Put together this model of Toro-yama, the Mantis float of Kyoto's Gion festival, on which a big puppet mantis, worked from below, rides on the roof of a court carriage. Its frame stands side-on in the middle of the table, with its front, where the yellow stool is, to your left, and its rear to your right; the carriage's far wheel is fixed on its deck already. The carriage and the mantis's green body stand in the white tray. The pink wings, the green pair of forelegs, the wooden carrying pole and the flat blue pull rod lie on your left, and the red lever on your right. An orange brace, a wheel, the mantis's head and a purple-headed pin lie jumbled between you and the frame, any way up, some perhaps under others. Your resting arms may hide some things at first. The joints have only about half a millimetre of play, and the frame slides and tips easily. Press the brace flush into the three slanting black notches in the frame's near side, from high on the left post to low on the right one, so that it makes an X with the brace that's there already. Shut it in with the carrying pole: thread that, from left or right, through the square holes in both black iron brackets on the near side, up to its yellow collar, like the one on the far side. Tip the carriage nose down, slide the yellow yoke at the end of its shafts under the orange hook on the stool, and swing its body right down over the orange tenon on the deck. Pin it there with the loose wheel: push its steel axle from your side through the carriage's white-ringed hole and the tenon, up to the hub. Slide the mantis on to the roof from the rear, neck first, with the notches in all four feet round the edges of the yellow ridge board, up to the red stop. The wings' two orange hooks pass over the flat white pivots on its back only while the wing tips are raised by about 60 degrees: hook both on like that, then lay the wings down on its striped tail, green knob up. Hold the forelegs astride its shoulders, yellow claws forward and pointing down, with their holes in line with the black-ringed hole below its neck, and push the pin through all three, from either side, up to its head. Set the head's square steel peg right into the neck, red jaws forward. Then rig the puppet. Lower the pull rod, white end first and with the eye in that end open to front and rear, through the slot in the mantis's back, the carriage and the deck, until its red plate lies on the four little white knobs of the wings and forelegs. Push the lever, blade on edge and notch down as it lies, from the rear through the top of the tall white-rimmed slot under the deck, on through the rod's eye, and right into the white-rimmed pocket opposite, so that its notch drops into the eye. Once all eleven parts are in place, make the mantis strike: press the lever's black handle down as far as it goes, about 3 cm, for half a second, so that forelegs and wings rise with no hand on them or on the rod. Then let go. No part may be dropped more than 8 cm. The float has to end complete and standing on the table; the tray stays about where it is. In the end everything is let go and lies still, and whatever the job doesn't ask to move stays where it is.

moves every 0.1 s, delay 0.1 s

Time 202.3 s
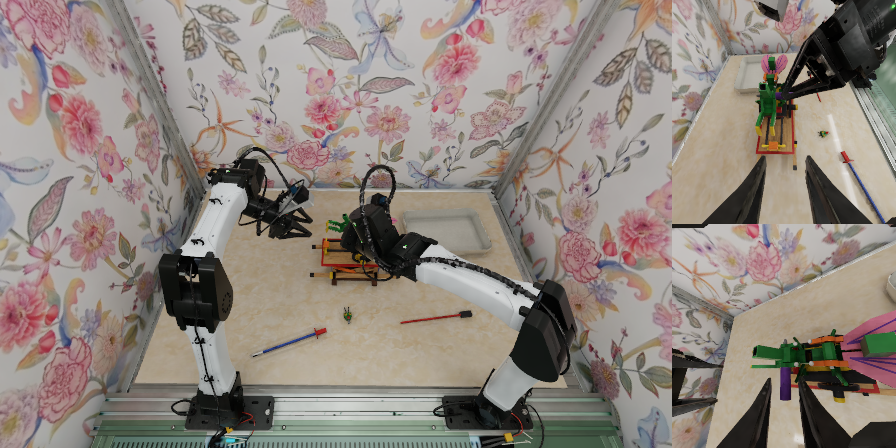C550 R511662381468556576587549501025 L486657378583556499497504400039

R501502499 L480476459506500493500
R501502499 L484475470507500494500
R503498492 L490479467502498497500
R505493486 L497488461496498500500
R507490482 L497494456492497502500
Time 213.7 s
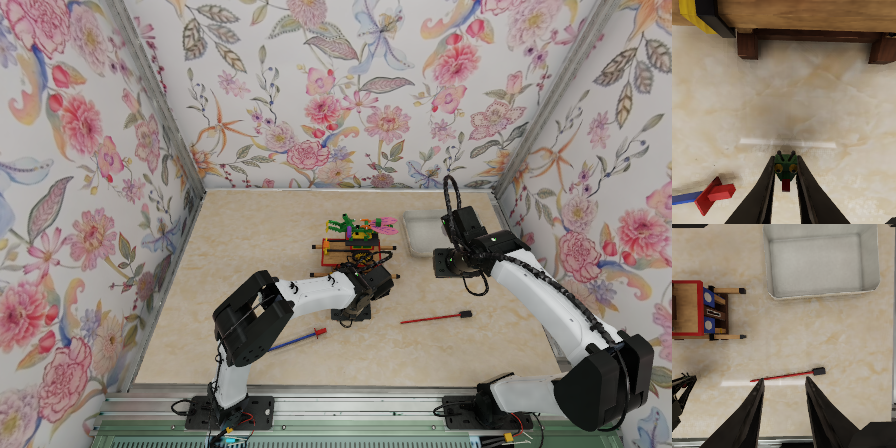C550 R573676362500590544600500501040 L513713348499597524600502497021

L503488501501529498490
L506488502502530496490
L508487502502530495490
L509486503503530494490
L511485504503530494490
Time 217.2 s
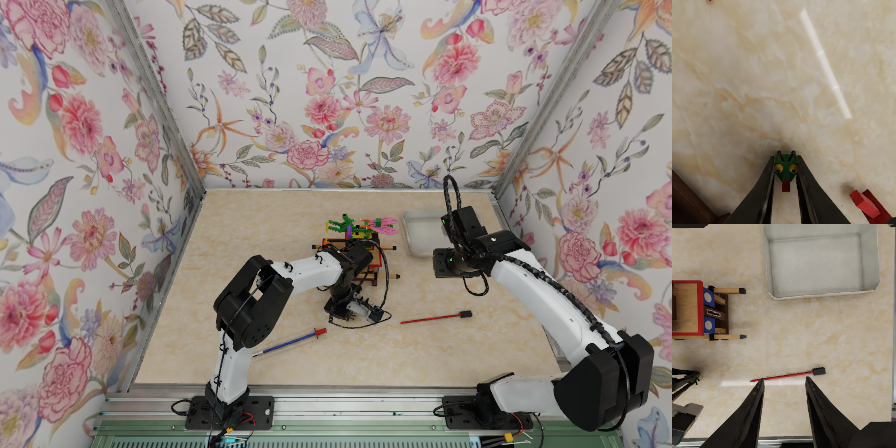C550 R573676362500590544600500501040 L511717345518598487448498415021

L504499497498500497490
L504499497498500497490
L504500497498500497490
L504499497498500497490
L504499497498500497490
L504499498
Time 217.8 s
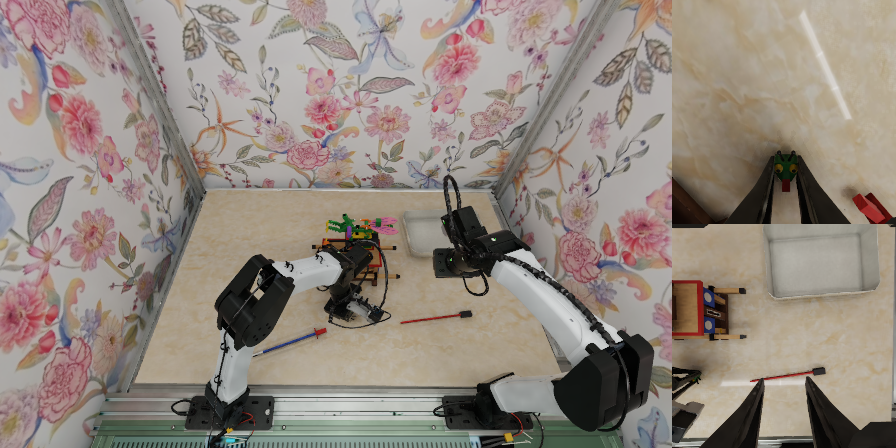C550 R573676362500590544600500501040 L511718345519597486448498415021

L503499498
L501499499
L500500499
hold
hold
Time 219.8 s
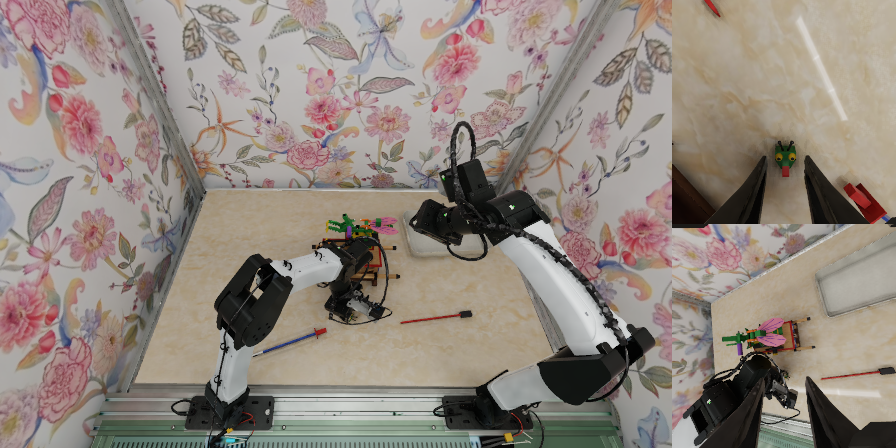C550 R550642369470577556589544487040 L511713345518597484448496415037

R494505499495500503500 L503476497515500520505
R494506500496499502500 L501481497515498523505
R495506501496499501500 L497485500515497524500
R495505501497499501500 L495490502514496524500
R496504501 L491494503512496520500
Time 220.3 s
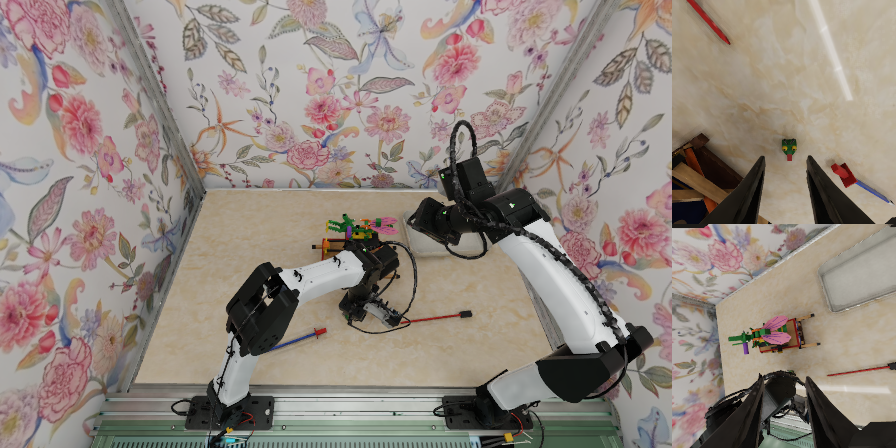C550 R548642368469578554587546484040 L517706342499600499445499417042

R498501501 L490492503511496519500
L492490503512496518500
L496489504512497517500
L496490502511497516500
L494490501510498515500
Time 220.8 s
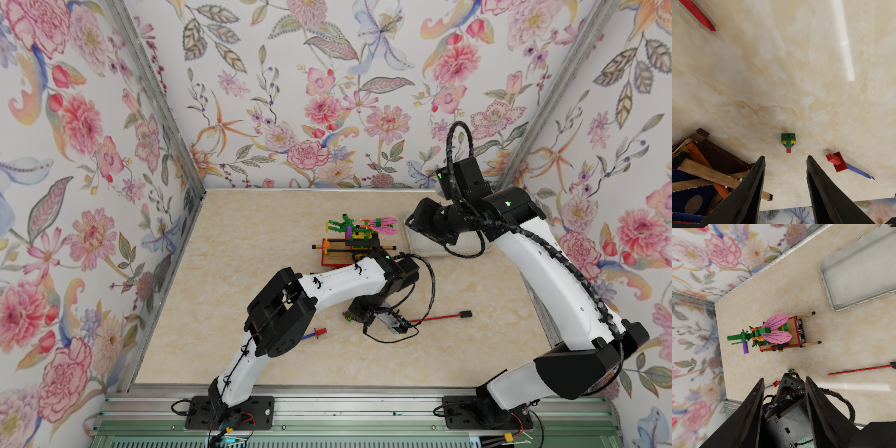C550 R547642368468579553587547484040 L518705342481598509446497416042

L492491503508498512500
L491491504506498509500
L492492504505498506500
L494492504505499505500
L495493504504499504500
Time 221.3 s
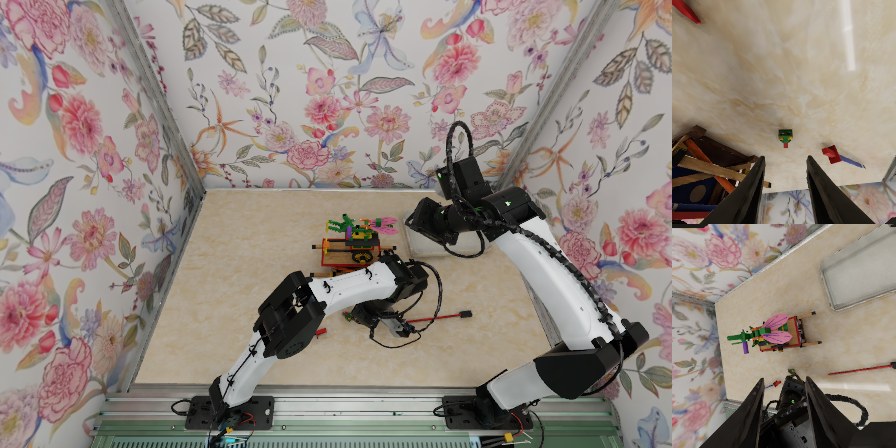C550 R547642368468579553587547484040 L517704341472595513448496415042

L496493504504499503500
L497495503503500503500
L498497502502500502500
L499499501
hold
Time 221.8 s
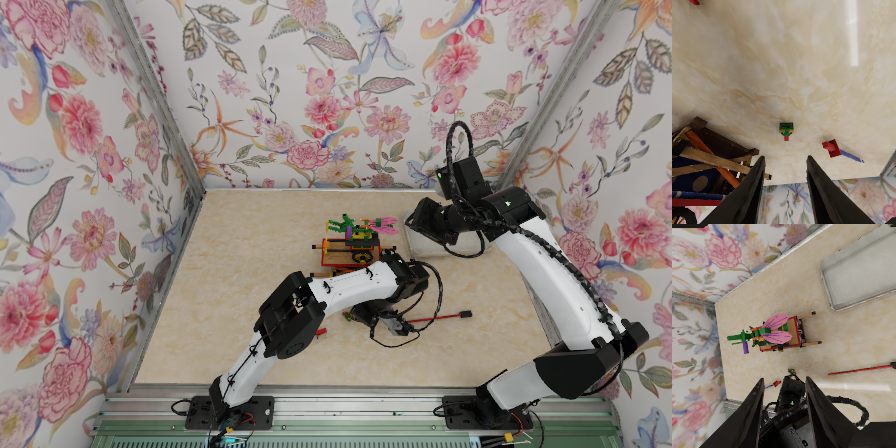C550 R547642368468579553587547484040 L516703342469594516448497415042

hold
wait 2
L496512502500500500500
L492521504500499501500
L490526505
L492525506
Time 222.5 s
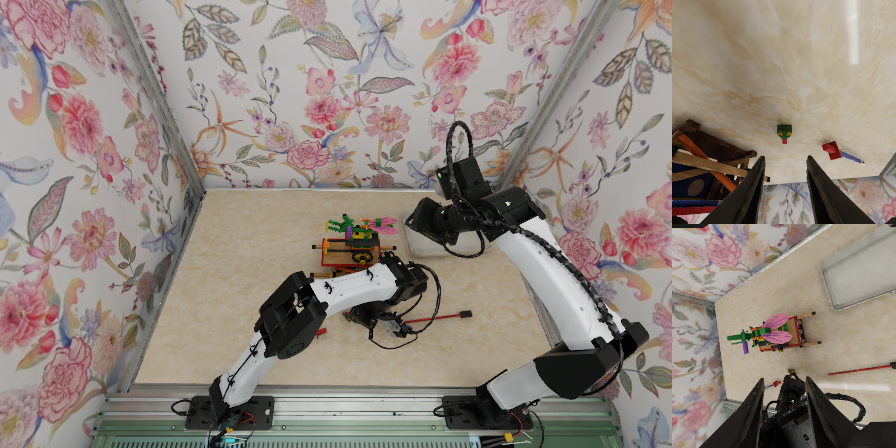C550 R547642368468579553587547484040 L515706341467593515448496415042

L494523508501500500500
L495520509
L496518508
L495516506
L495514506
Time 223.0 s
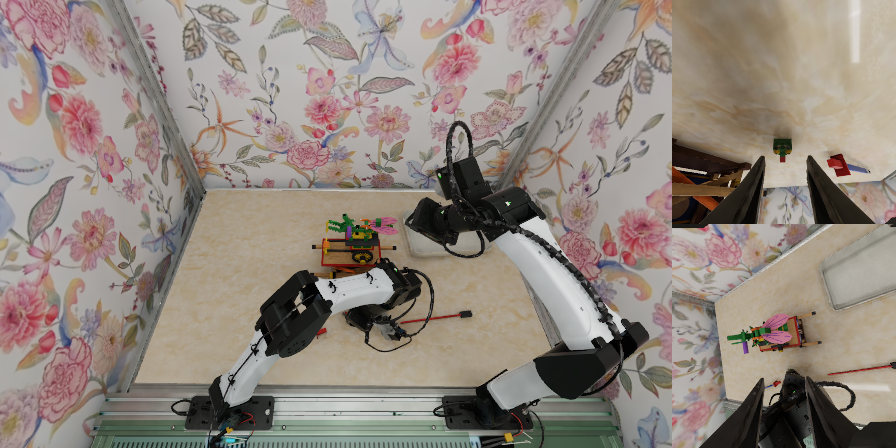C550 R547642368468579553587547484040 L513712343466593516449496414042

L495514506
L495513506
L495513505
L495511504
L497508504
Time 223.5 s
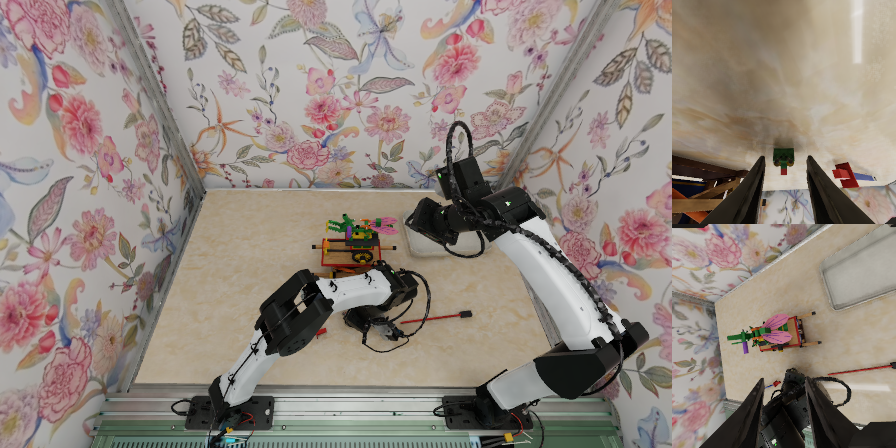C550 R547642368468579553587547484040 L512716343467593516449496414042

L497506504
L497505503
L496505503
L496505503
L496504502
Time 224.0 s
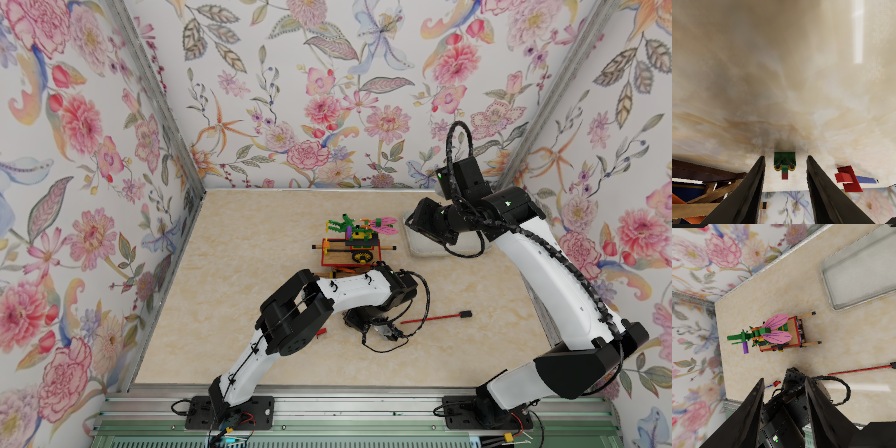C550 R547642368468579553587547484040 L512717344467593516449497414042

L498502502
hold
hold
hold
L500500500501500499469
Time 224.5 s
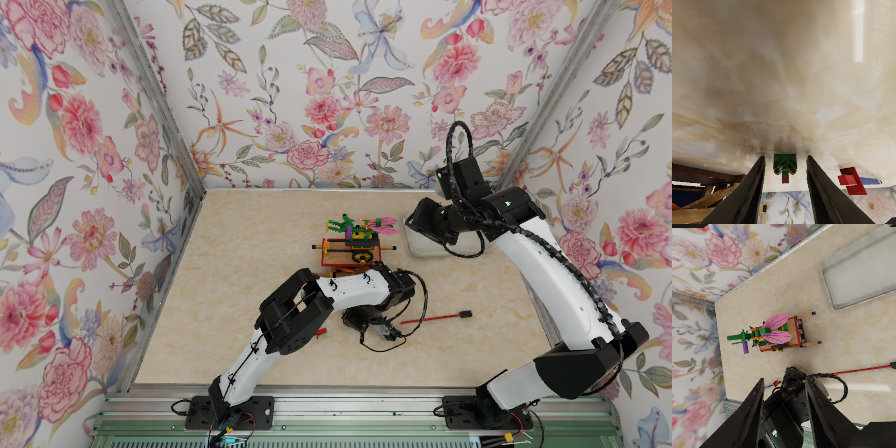C550 R547642368468579553587547484040 L511717344466593516448496414042

L501500500501500499469
L499500498500499500482
L500500498499499500491
L501500498499499499491
L501500498499499499491
L500500498
hold
L500486497
L499472496
L495460489499495494490
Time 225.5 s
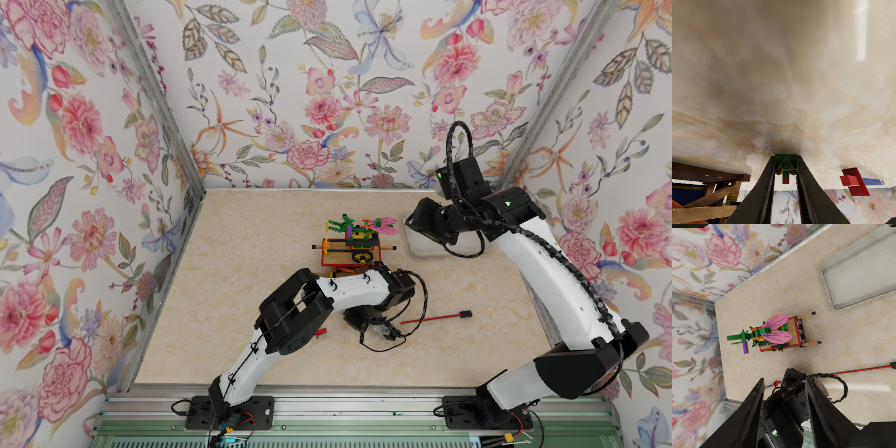C550 R547642368468579553587547484040 L511717345466593517448497415021

L492448483500491488490
L488445476501487482490
L483451471500484480490
L483465471499483479490
L488475473498482478490
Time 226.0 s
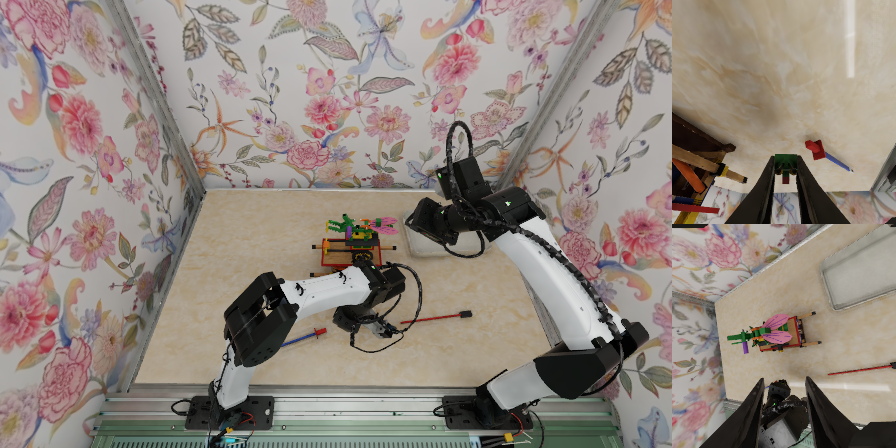C550 R547642368468579553587547484040 L505703337478597513458502409021

L497480481498482476490
L505479488498482474490
L512479496498483473490
L516479500497483473490
L520479505497484473490
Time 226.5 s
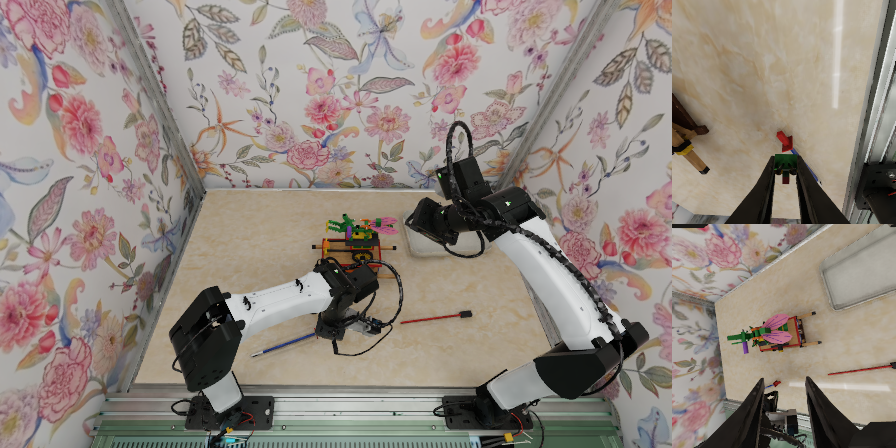C550 R547642368468579553587547484040 L499698329499600505479505402021

L523479508497484473490
L526479511497485472490
L529477514497485472490
L530474519497486471490
L531469523498487470490
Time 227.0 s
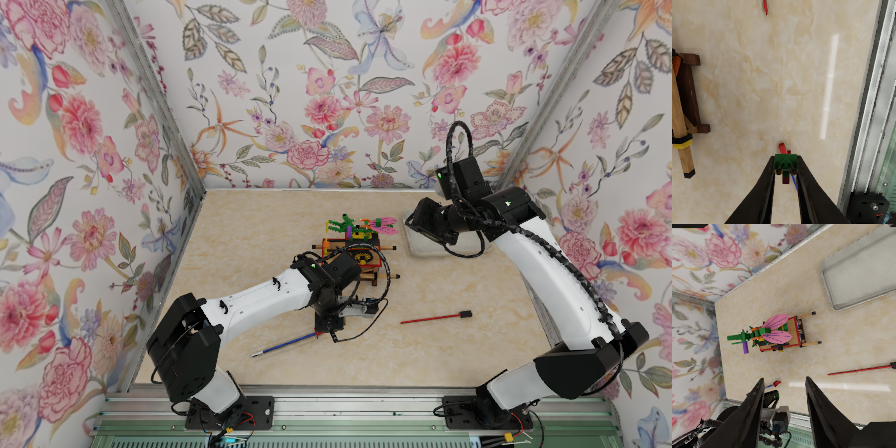C550 R547642368468579553587547484040 L504695332524597502501501400021

L529465525498488469490
L528461526499489469490
L526456528500491468490
L524453529501492468490
L521449529502493468490
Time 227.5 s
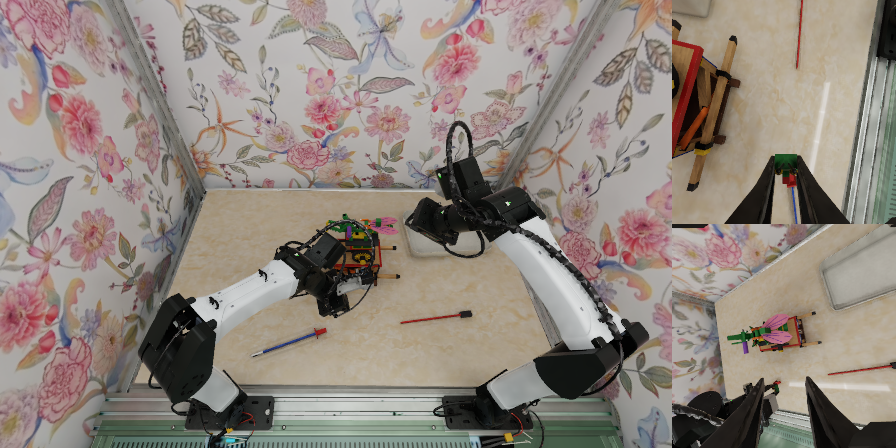C550 R547642368468579553587547484040 L510688342550586503519492402021

L518445529503494467490
L514440529504495467490
L511437529505496466490
L506433527506498466490
L503430525507500466490
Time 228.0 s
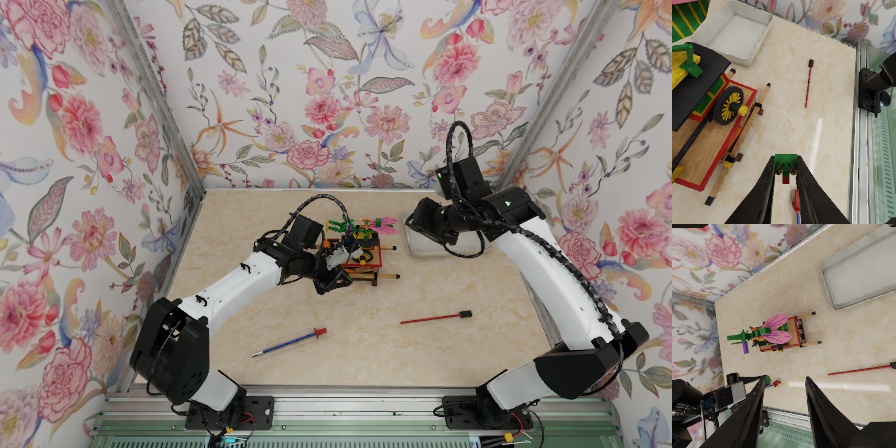C550 R547642368468579553587547484040 L511676354574566510528483406021

L496425522509502466490
L491422520511503466490
L483419514514506467490
L477417508516508469490
L474419507519512471490
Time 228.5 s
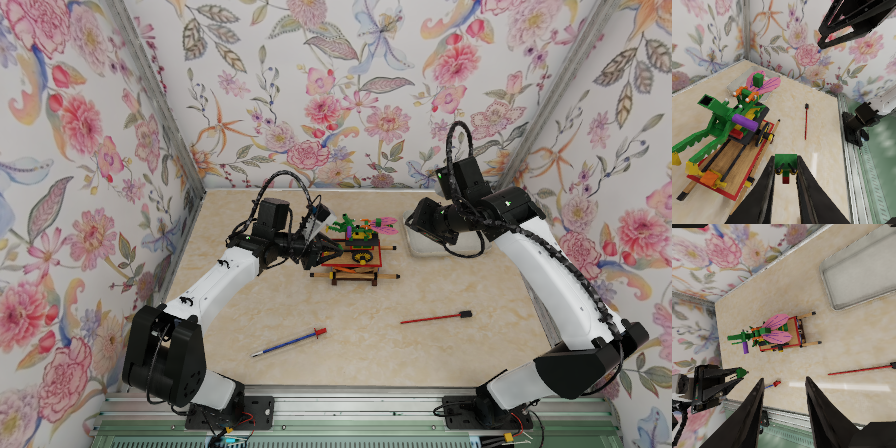C550 R547642368468579553587547484040 L505657365592536517527476407021

L473423507521515473490
L487437515521517478490
L500451525521517483490
L509463529519516487490
L514473528518514490490
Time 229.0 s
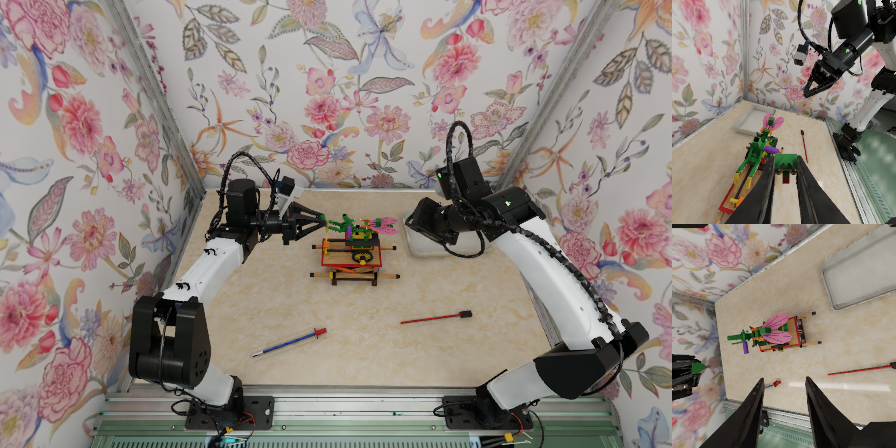C550 R547642368468579553587547484040 L496642375599508510512482402021

L516478523518512493490
L517480519518510494490
L516482514516508495490
L515486507514506496490
L512488504513505497490
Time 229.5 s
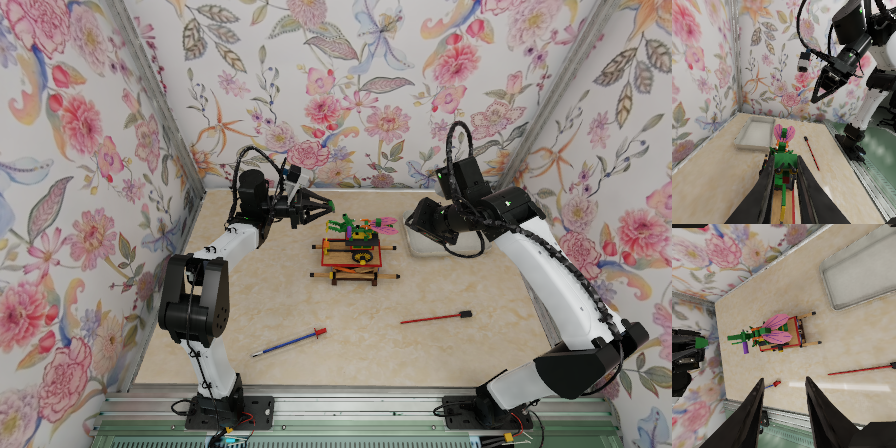C550 R547642368468579553587547484040 L500643386600500500500489401021

L511488502512504498490
L509487501511503498490
L509489500510502498490
L508491499510501498490
L509494500509501498490
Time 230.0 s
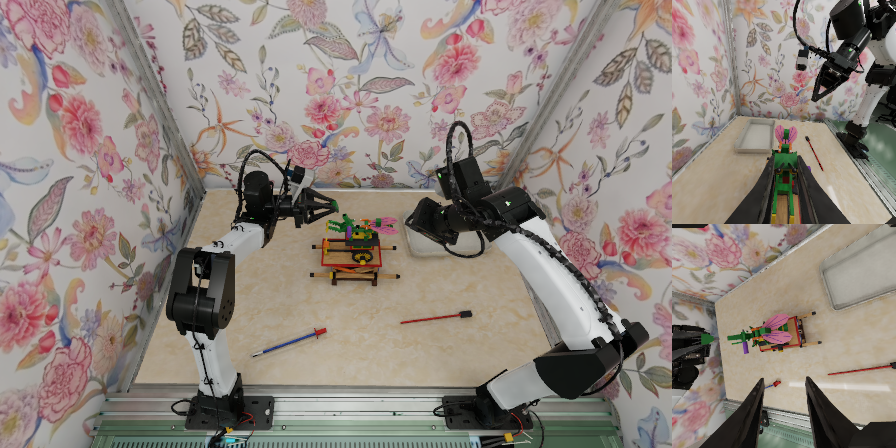C550 R547642368468579553587547484040 L503645387600499497497493400021

L509497500507501499490
L508499500506501499490
L506497499505501499490
L505496500506500499490
L505495500506500499490
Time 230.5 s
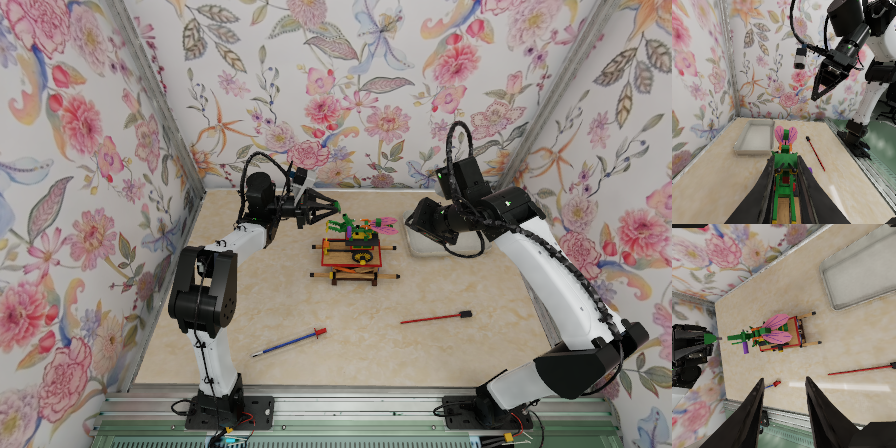C550 R547642368468579553587547484040 L504646387600499496496495400021

L505495499506500499490
L505495500506500499490
L504495500505500499490
L503496501504500499490
L501496502
L500497502
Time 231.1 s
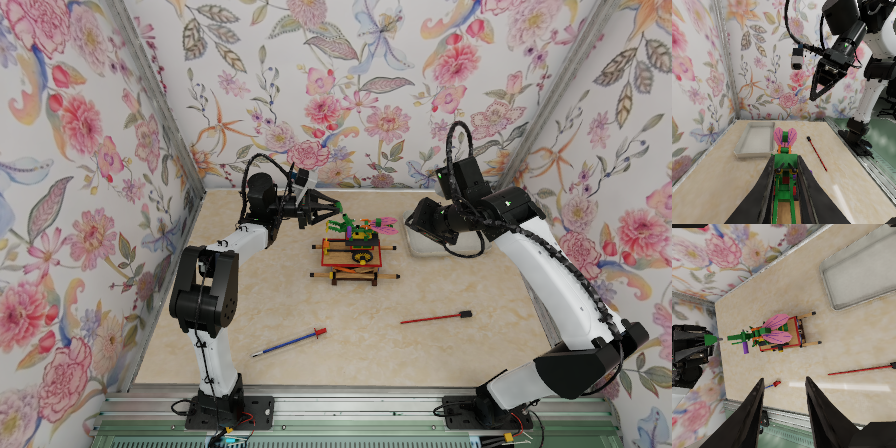C550 R547642368468579553587547484040 L505645386600498495495499400021

L500496502
L500497501
L500497501
L500497501
L500497501
hold
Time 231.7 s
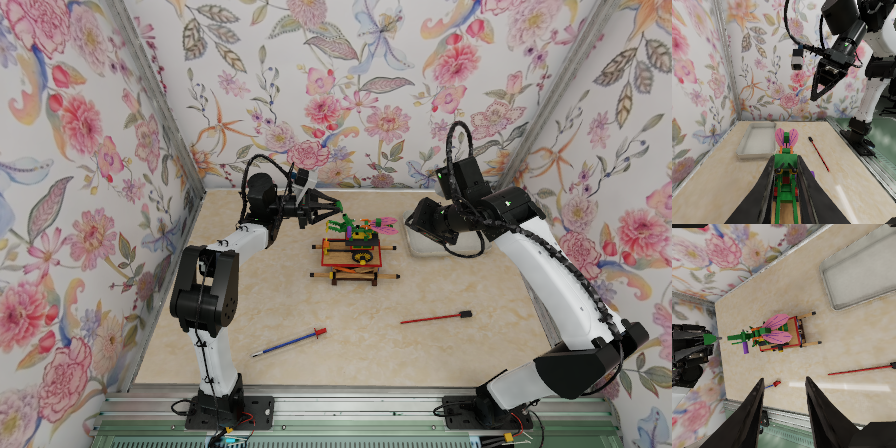C550 R547642368468579553587547484040 L505645386600498496496501400021

hold
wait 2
L501503499
L502504499
L502506498500501500490
L502508498
